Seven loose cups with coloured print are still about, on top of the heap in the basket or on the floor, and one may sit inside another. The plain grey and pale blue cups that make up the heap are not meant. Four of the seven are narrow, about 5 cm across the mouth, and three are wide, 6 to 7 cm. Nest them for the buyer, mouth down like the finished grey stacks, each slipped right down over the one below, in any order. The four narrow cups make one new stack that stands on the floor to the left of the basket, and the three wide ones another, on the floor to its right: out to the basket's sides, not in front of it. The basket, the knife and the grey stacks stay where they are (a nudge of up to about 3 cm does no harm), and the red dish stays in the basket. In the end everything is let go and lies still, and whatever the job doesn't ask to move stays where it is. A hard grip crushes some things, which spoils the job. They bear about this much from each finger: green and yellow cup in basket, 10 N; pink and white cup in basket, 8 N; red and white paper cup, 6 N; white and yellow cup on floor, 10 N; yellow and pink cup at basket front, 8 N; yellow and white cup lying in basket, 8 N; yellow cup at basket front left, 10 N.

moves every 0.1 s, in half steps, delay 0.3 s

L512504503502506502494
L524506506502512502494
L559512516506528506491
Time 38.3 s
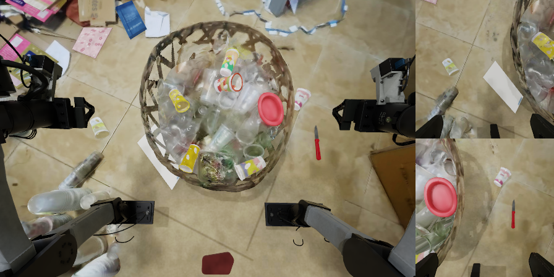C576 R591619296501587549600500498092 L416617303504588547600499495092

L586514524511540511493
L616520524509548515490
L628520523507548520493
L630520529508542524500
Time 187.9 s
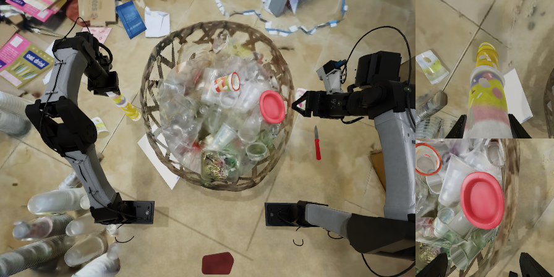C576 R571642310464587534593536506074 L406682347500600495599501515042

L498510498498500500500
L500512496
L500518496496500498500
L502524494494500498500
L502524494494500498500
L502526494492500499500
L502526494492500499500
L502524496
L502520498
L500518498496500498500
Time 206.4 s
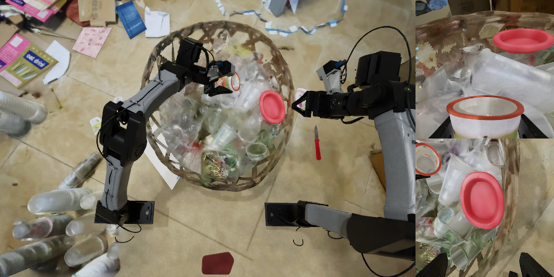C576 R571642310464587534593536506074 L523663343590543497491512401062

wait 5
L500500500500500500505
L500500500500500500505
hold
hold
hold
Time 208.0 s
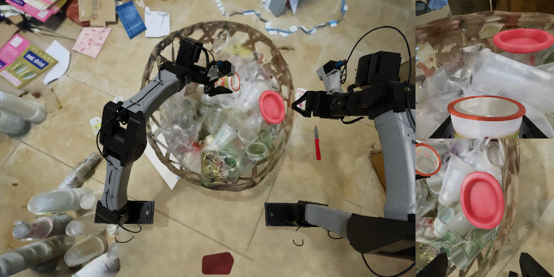C576 R571642310464587534593536506074 L523663343590543497491512401061

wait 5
L500500500500500500505
L500500500500500500505
hold
hold
hold
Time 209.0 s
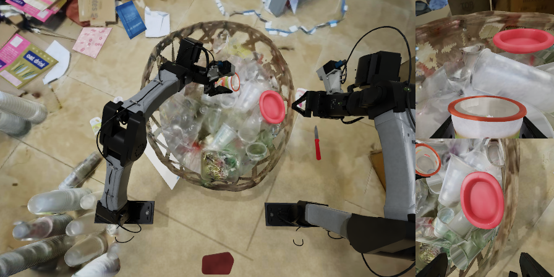C576 R571642310464587534593536506074 L523663343590543497491512401065

hold
L500500500500500500494
L500500500500500500494
hold
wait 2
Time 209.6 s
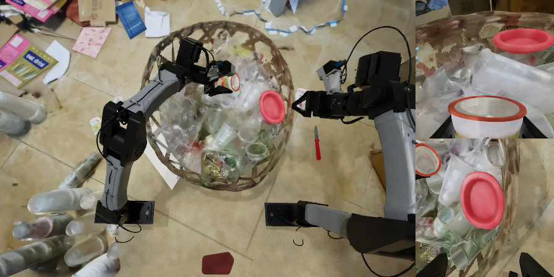C576 R571642310464587534593536506074 L523663343590543497491512401060

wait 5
L500500500500500500505
L500500500500500500505
hold
hold
hold
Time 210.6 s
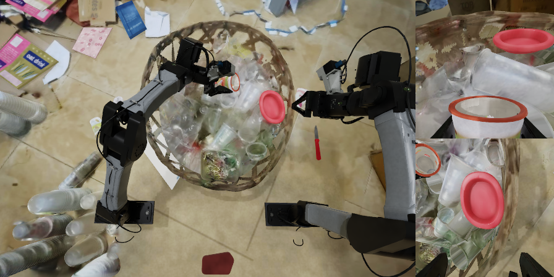C576 R571642310464587534593536506074 L523663343590543497491512401064

hold
L500500500500500500494
L500500500500500500494
hold
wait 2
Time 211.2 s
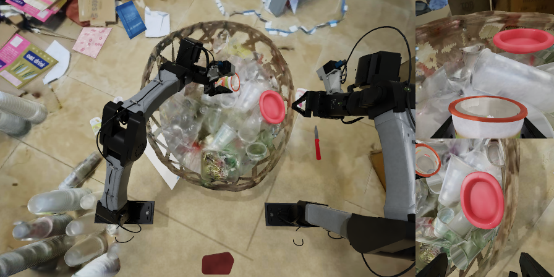C576 R571642310464587534593536506074 L523663343590543497491512401059

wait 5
L500500500500500500505
L500500500500500500505
hold
hold
hold
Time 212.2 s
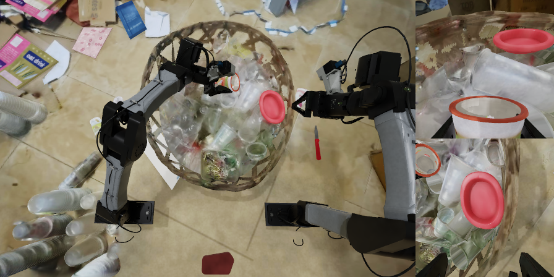C576 R571642310464587534593536506074 L523663343590543497491512401064

hold
L500500500500500500494
L500500500500500500494
hold
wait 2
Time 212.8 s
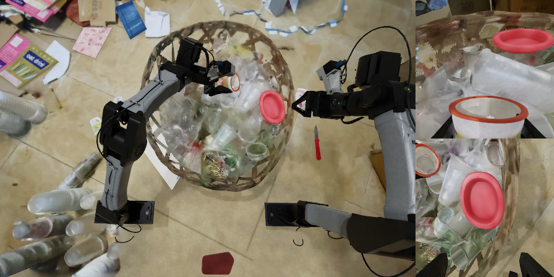C576 R571642310464587534593536506074 L523663343590543497491512401059

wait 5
L500500500500500500505
L500500500500500500505
hold
hold
hold
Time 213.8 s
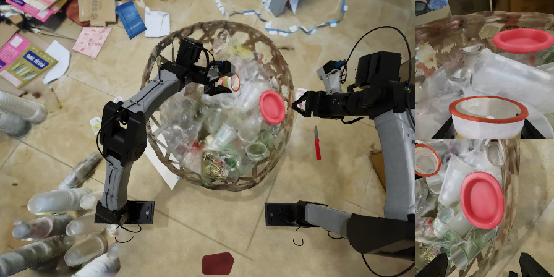C576 R571642310464587534593536506074 L523663343590543497491512401063

hold
L500500500500500500494
L500500500500500500494
hold
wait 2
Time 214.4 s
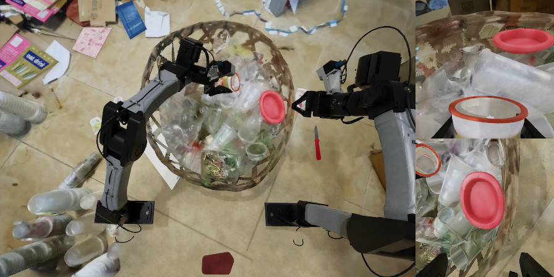C576 R571642310464587534593536506074 L523663343590543497491512401059

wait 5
L498494500
L498486498
L494460494
L489436489
L487400485
L483366481508500495500
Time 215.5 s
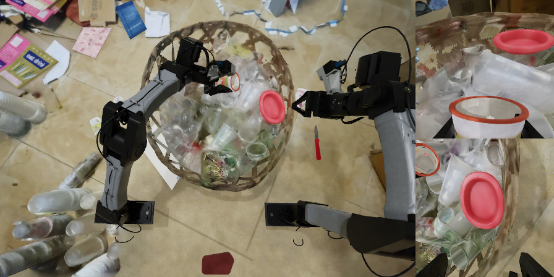C576 R571642310464587534593536506074 L523662343590543496491510401059

L483360483512500493500
L485364489515500491500
L489396491515500491500
L489430493512500493500
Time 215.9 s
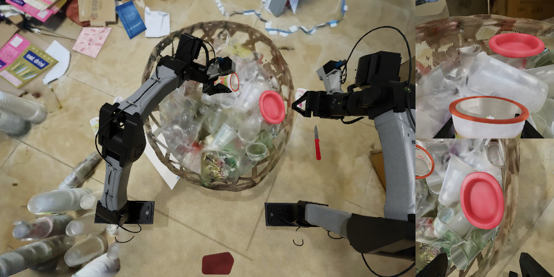C576 R571642310464587534593536506074 L522655341589546494491505401059

L491448493508500495500
L489450493508500495500
L489450493508500495500
L489450493508500495500
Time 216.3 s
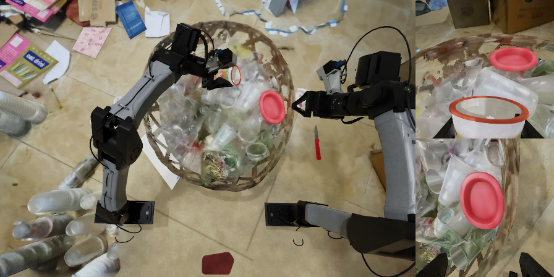C576 R571642310464587534593536506074 L522648341589544496491509401059

L489450493508500495500
L489450493508500495500
L493454492506502496500
L496468494506502496500
L498484498
L498496500
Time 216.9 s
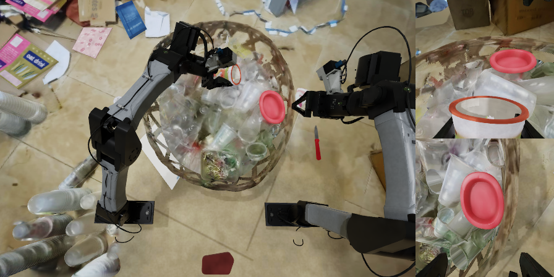C576 R571642310464587534593536506074 L521644340590544497491510401059

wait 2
L500494500500496502500
L502490500498488504500
L504478500491470511500
L504470502483452515500
L506466500469436512500
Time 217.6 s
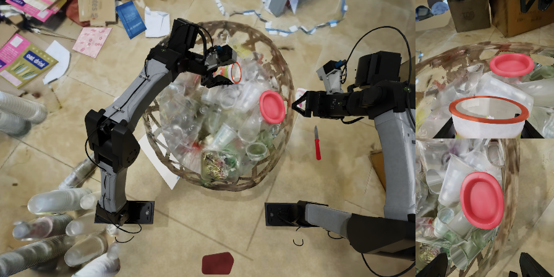C576 R571642310464587534593536506074 L521641340590543498492512401059

L502468506456426505500
L499482512443424494500
L497496520437426482500
L505512518432428475500
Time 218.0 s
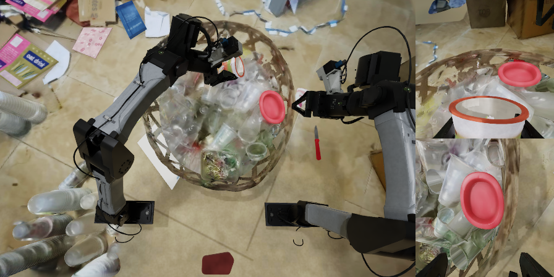C576 R571642310464587534593536506074 L523631339587547516515506401059

L513522513432432469500
L521524509437432460500
L524524506441430454500
R500498500503502508500 L519526509444428448500
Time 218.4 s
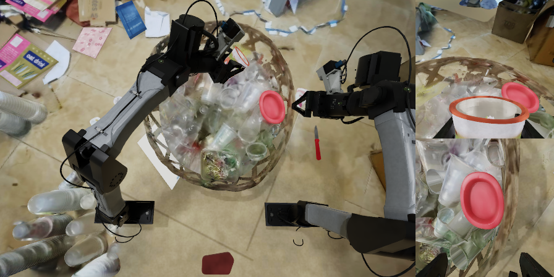C576 R571642310464587534593536506074 L525625342585541534545479413059

R500496500507502514500 L515528515448426443500
R500486498514506535500 L504532522454426441500
R496474494520508553500 L496534528458426437500
R485440511527506574500 L488536531463428434500
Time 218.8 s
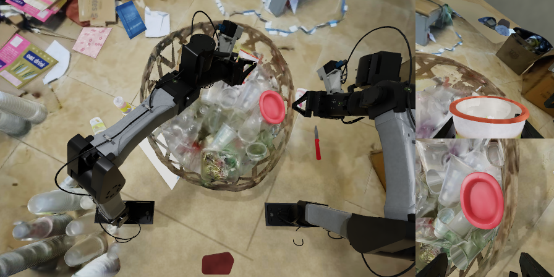C576 R572642310463586536592538505074 L532624341582526551556449435059

R472410530530502590500 L484540533467428432500
R457398551525488601500 L484558533467434432500
R446400560517474607500 L488582533467438432500
R440422566510474590500 L496598530467444432500
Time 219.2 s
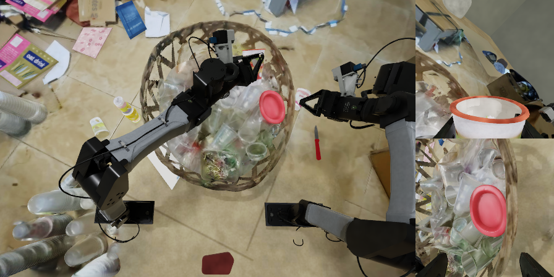C576 R574636313445566551579561506074 L533617342569502573546422458059

R438436554507478570500 L502596524471448430500
R446450526501484546500 L511580513477454423500
R452474505490486533500 L518560505482458419500
R472496498485492521500 L520556499483464423500
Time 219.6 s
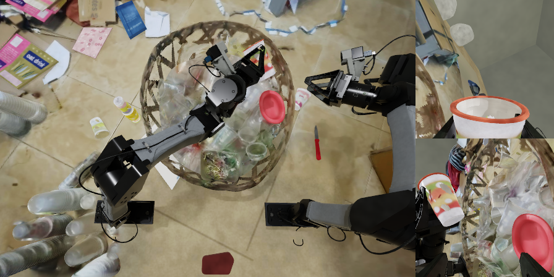C576 R568626325420532551547586520074 L534620344546485587520406474059

R482506497487494515500 L522562494483470429500
R486508497491496511500 L514564497484478447500
R488510499493496509500 L508566499487484463500
R488510497492496507500 L502562504489488481500
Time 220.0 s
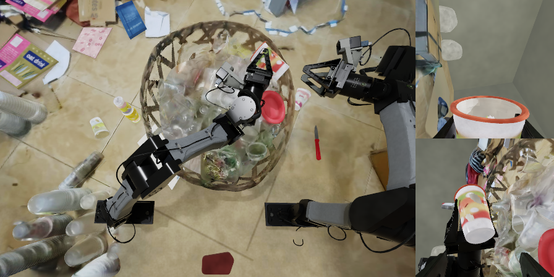C576 R563621326415524547537591521074 L539620341521473594478405477059

R488506497494494506500 L503560508491492491500
R488506497496494504500 L506558506492494499500
R488506497496494504500 L508558505492496503500
R490504499498494504500 L510560505492496505500
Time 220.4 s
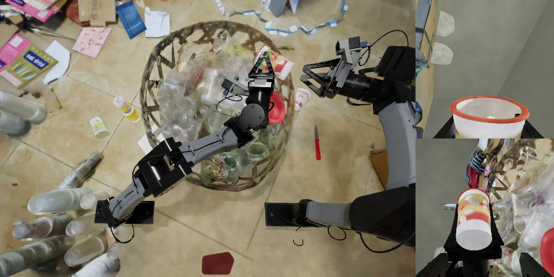C576 R563622326415524547536591519074 L539621341513472595466408478059

R490504501500494504500 L512560505492498505500
R490504501500494504500 L512558505492498505500
R490504501500494504500 L512558505492498505500
R490504501500494504500 L512558505494498504500
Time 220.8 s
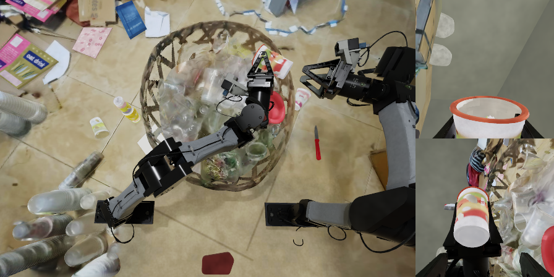C576 R563622326415524547536592518074 L538621341512472595466409478059

R490504501500494504500 L512558505494498504500
R490504501500494504500 L514558505492498507500
R492504501 L514560505492498507500
R494502502 L512558505492498507500
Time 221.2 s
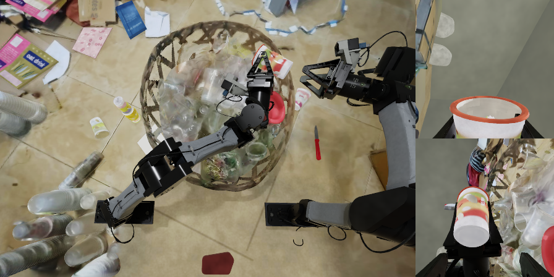C576 R563622326415524546535592518074 L538621341512472595465409478059

L512560505492498507500
L514560505492498507500
L512560505492498507500
L512558505492498507500
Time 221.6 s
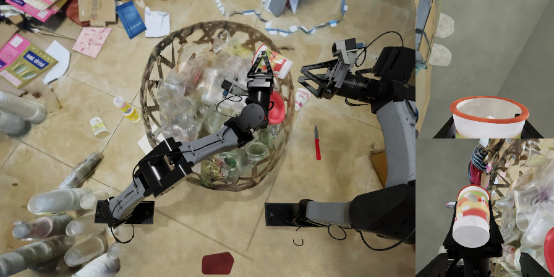C576 R562622326413523545534592518074 L538621341512472595465409478059

L512560505492498507500
L512558505492498507500
L512560505492498507500
L512560505492498507500
L514560505492498507500
L514560505492498507500
L512558505492498507500
L512558505492498507500
R492490499 L506530502498498502500
R484480497502500502500 L500502500502500500500
R464484504502500504500 L502504500
R452490507 L504508500
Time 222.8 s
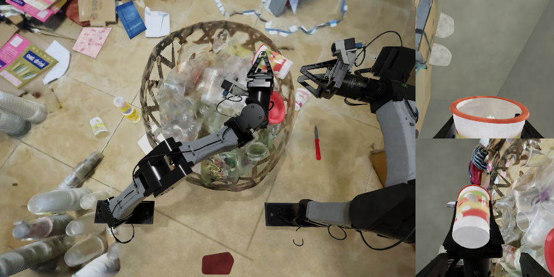C576 R562622326413522545534592520074 L538621341512472595465409478059

R454498499488502507500 L504510502
R464504501484506505500 L502510502
R476506504486508503500 L504510502
R480506505488508501500 L504510500
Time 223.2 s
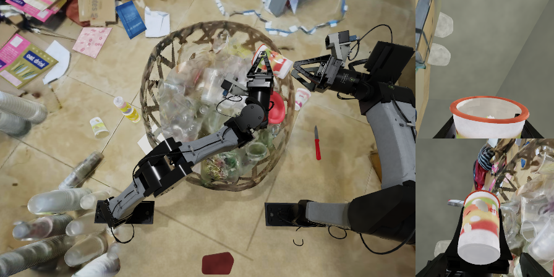C576 R554620329411518542531591528074 L538621341511472595464409477059

R484504505492508501500 L504510500
R486506505494508500500 L504510500
R490510503492510501500 L504510502
R490510503490510499482 L504510502
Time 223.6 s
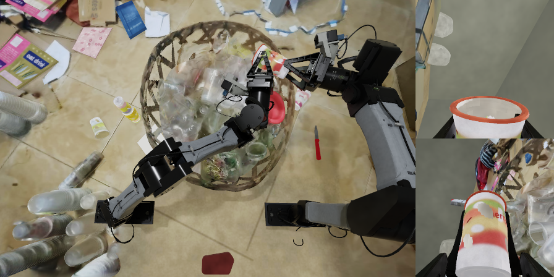C576 R549620331411517541530592527074 L538620341511471595464410477059

R492508505492510499482 L504510502
R492506505494508498492 L504510500
R498506504494508498500 L504510500
R502508502494508498500 L504510502
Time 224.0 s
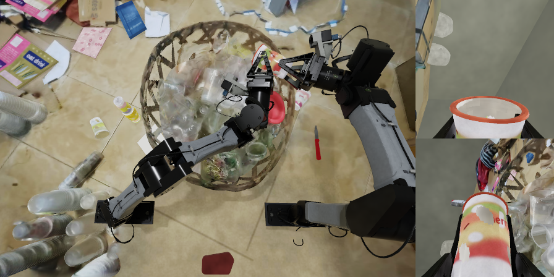C576 R547621331411517541529592525056 L538620341511471595464410477059

R506508502496508498500 L504510502
R506508502496508498500 L504510502
R506508502496508498500 L504510502
R506508502496508496500 L504510502
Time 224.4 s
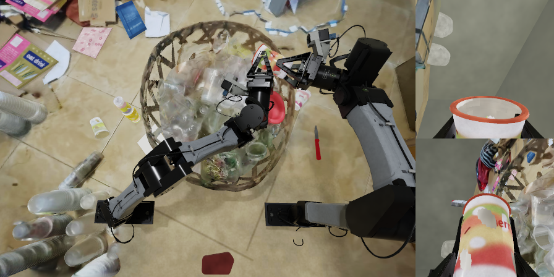C576 R546621332411517541529592525056 L538620341511471595464410477059

R506508502496508496500 L504510502
R506508502496508496500 L504510500
R506506502496508496500 L504510500
R506506502496508498500 L504510502
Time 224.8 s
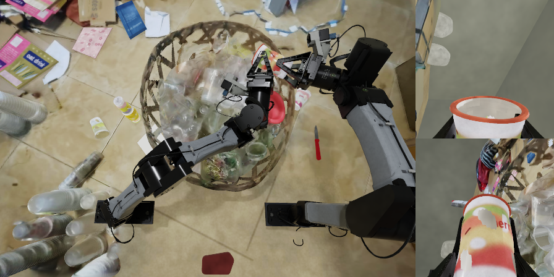C576 R546621332411517542529593524056 L538620341511471595464409477059

R506504502498508498500 L504510502
R504504502498508498500 L504510502
R506508500496508498500 L504510502
R506508500496506496500 L504510502
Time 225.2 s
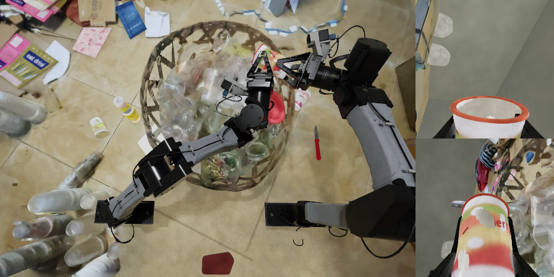C576 R546621332411517542529593525056 L538620341511471595464409477059

R504506500496506496500 L504510502
R506504500498506496500 L504510502
R506502502500508496500 L504512502
R504500502500506496500 L502512502
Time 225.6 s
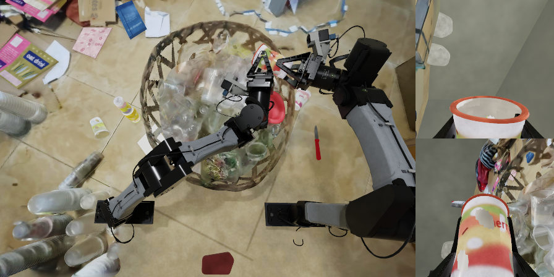C576 R546621332411517542529593523056 L538620341511471595464410477059

R506502502500506496500 L502512502
R506500502500506496500 L502512502
R506500502500506496500 L504512500
R504500502500506496500 L504512500
R506500504502506496500 L502512502
R506500504502506496500 L502512502
R506500502502506496500 L502512502
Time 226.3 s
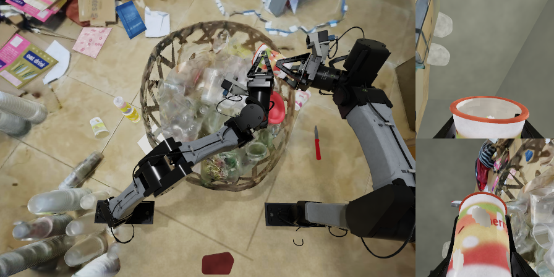C576 R546622331411518542529593522056 L538620341511471595464410477059

R504496502502506496500 L502512502
R502494502500506496500 L502512500
R504494502500506498493 L502512500
R504492502502508496493 L502510502
R504492502502508496500 L502508500
R504492502502508496500 L502506500
R504492502502508496500 L502506500
R506492502502508496500 L500506500
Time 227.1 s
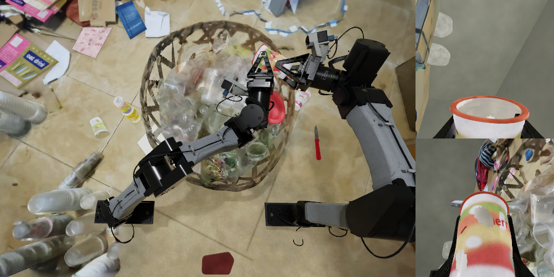C576 R546622331411518541529593522051 L538621341512471595464409477059

R504492502502506498500 L500506500
R504494500 L502506500
R504494500 L502508500
R504494500 L502508500
R504494500 L502508500
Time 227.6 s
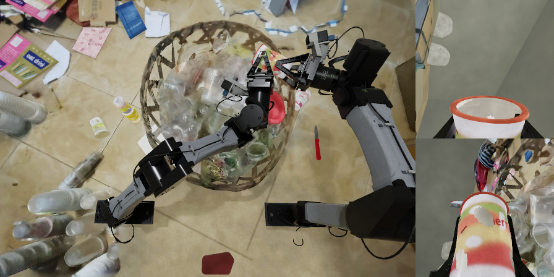C576 R546622331411518542529593522050 L538620341511471595464410476059

R504494500 L502508500
R504494500 L502508500
R504494500 L502506500
R504494500 L502508500
R504494500 L502506500
R504496500 L502506500
R504498498 L500508500
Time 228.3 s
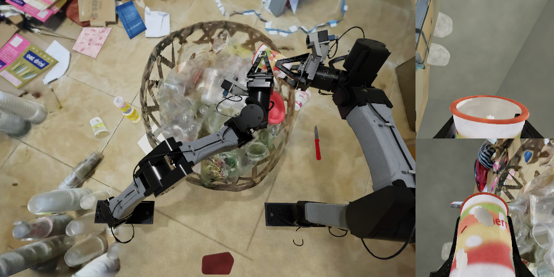C576 R546621332412518543530593522050 L538620341512471595464410476059

R502498498 L500506500
L500508500
L500508500
R502498496 L500508500
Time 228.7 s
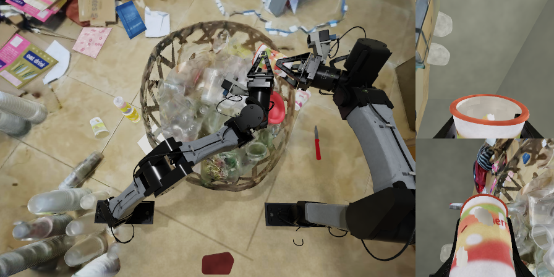C576 R546621332412519544531593522050 L538620341512471595464410476059

R502498496 L500506500
L500508500
L500508500
L500508502
L500508502
L500508500
L500508500
L500508502
L500508502
L500508502498498502534
L500508500498498502534
L498506500498498502516
R500506502
R500508504
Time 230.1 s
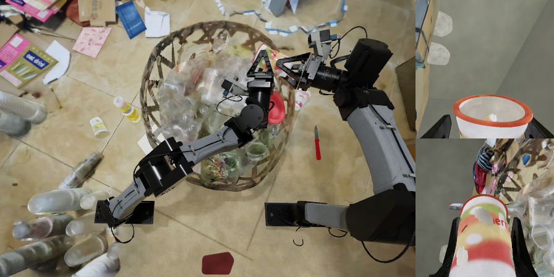C576 R546620331412518544531592523050 L538621341512471595465409477091

R500508504
R500508504 L498504494
R500508504 L495506488
R500508504 L493516462
R500508504 L490522437
R502508504 L485528397
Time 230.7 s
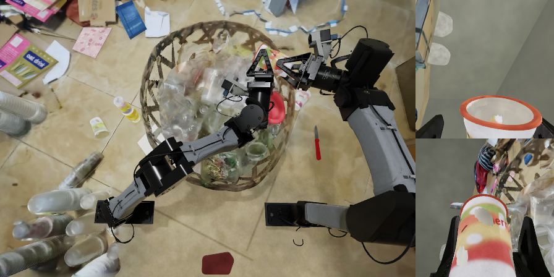C576 R546620331412518544530592523050 L539621341512471595465409477091

R502502504 L481524365
R514504503496508498500 L434496382489486517494
R526508502492514499500 L384468414480474535494
R564516500480532499500 L331442466477462544494
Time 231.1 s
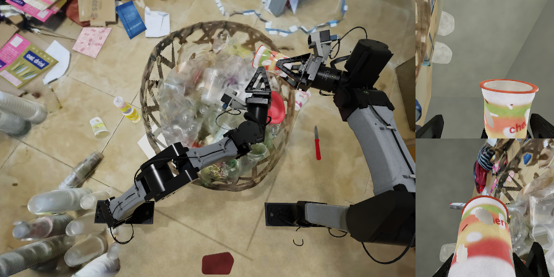C576 R546621331412518544531592523050 L539631326515471595465409477092

R600524497472550498500 L305436499479458544500
R634530491464570499500 L298462514479460546500
R649538486458580501500 L301486518479462548500
R657556483450584503500 L306500511479466548500
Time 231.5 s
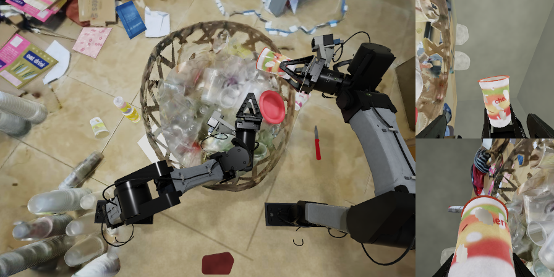C576 R556624330420523555533594508050 L518629315509489599500401489084

R659568481444586506500 L312502507481472547500
R651590483438582506500 L314510503479476546500
R645604486436578506500 L320516503477482548500
R624628489430564501500 L330528500471488546500
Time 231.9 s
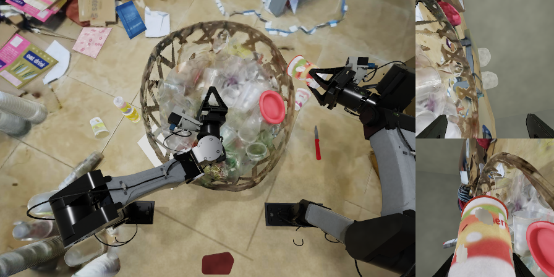C576 R577631327443537573529593476050 L492631318496502600530405503084

R608654493424554499500 L337536497467494546500
R584662490423540491500 L347548493463502543500
R569650487425530485500 L355558490457506541500
R551648480425526485500 L365572487451512540500
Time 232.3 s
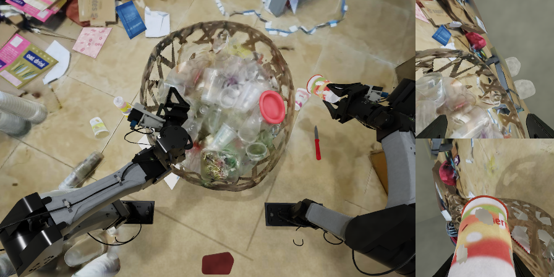C576 R595653323463564568511575435050 L461637319482517597556421525084

R543652477425524485500 L371580487444516536500
R526656474427530489500 L377588489440520532500
R522656474429536493500 L383592492440524526500
R520654477441538492500 L390598500441526520500
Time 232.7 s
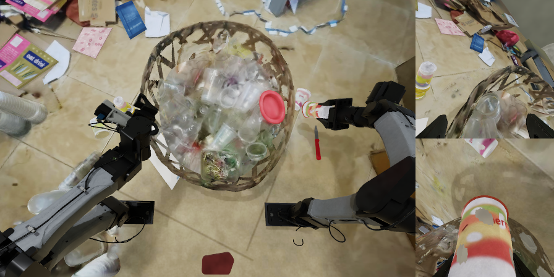C576 R601680318471588538503541409050 L434649319473541587570446546084

R521652481451538491500 L394608507441526518500
R517624487467530490500 L399610511447526514500
R511600489477522492500 L397596519457524511500
R510562495487514491500 L395586523468522508500
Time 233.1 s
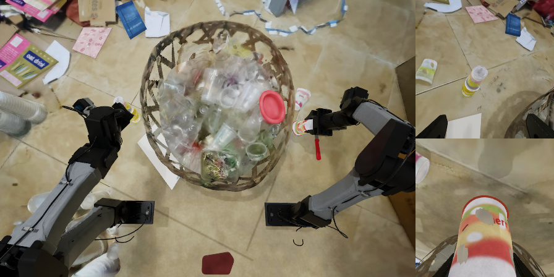C576 R602707313473595512489509401050 L411667318470566569577473559084

R506542494489510493500 L393586523472520506500
R503526492489506493500 L395596513476520504500
R503518490490504495500 L396600509478518504500
R503516490490504495500 L406606501482516503500
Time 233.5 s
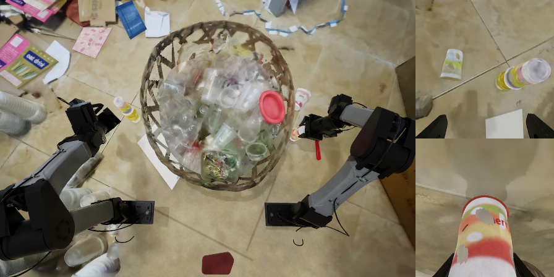C576 R603719313475596508481503402050 L390690320472582550581492558084

R503514490492504495500 L412608500486514503500
R503514492492504495500 L432590501490512503500
R503514492492504495500 L450574505494510502500
R503514492492504495500 L469540512498508502500
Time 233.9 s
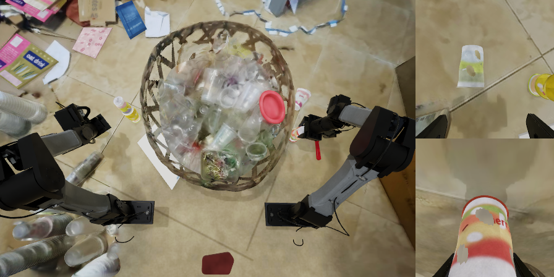C576 R603719313475596508481503402050 L376708319475587542583497555084

R503514492492502495500 L477520514
R503514492492502495500 L483502511
R503514492492502495500 L485494509
R503514492492502495500 L486492507
